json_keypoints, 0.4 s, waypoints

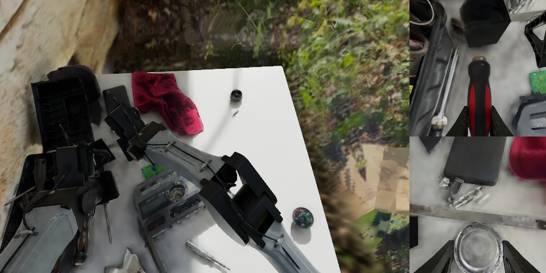R 494 140 28, 53 21 -82, 39 -92 2, 57. L 350 231 78, 46 8 -88, 18 -98 0, 25. Camera 89 9 723, 48 -8 -87, -17 -99 0
{"right": {"points": [430.7, 115.3, 126.2, 479.1, 175.9, 26.8, 509.3, 104.9, 28.2]}, "left": {"points": [295.1, 221.2, 184.4, 354.2, 209.3, 78.2, 346.2, 253.4, 78.3]}}

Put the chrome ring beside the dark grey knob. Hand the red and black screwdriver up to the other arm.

{"right": {"points": [458.0, 20.5, 207.0, 525.1, 58.8, 113.5, 535.5, 23.9, 113.7]}, "left": {"points": [317.1, 144.9, 221.1, 386.6, 105.3, 131.0, 383.8, 123.5, 123.1]}}
